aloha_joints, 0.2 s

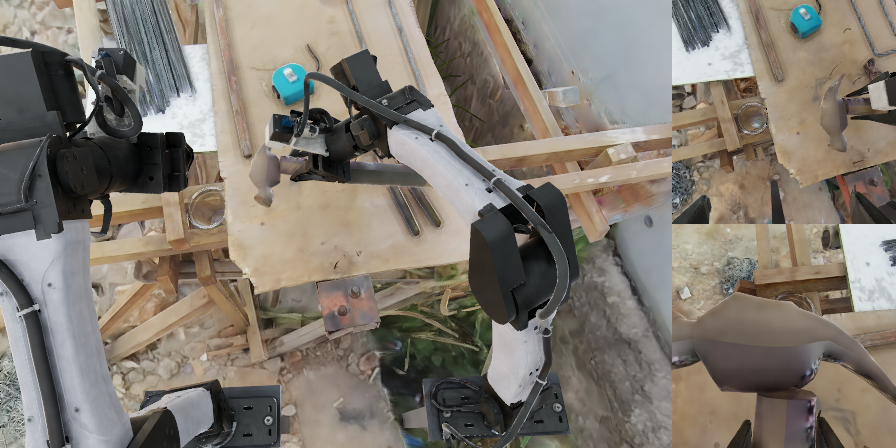R joints 26 115 96 -43 -39 -56, 381 81 164, 4 74 -68, 100 2 8, 34. L joints 9 78 104 -81 14 11, 299 237 352, 58 -14 -80, -13 -99 8, 77. Camera -22 23 872, 39 0 -92, -4 -100 -1
[0.151, 1.365, 1.809, -1.416, 0.238, 0.187, 0.84, 0.459, 2.014, 1.672, -0.742, -0.688, -0.974, 0.37]

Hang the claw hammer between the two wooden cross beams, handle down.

[0.144, 1.364, 1.835, -1.408, 0.264, 0.187, 0.83, 0.451, 1.946, 1.685, -0.732, -0.761, -0.951, 0.00]
